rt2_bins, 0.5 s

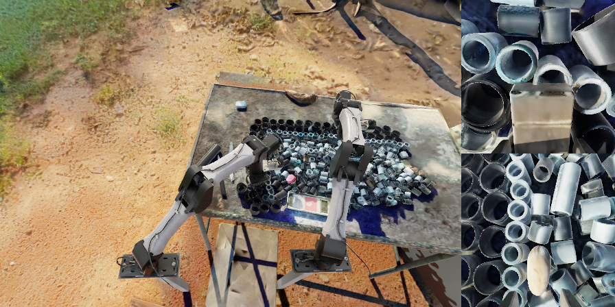R 498 -530 82, 4 -56 -83, -97 17 -17, 34. L 319 -98 46, 3 -12 -99, -97 -25 0, 49. Camera -159 25 955, 55 -2 -83, -3 -100 0

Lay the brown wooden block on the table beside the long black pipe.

0 129 122 114 126 129 124 161 128 128 129 127 129 128 166
